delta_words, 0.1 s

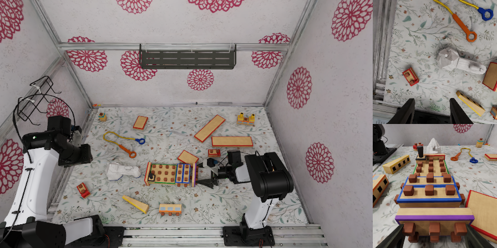R 48 837 382, -96 25 8, 8 0 100, 77. L -416 666 366, -6 95 29, 98 0 20, 45. Camera 890, -1 77 63, 100 1 0

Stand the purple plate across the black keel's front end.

R left 5 down 1 near 6 ccw 1 close 41 L right 0 tipaway 0 open 1
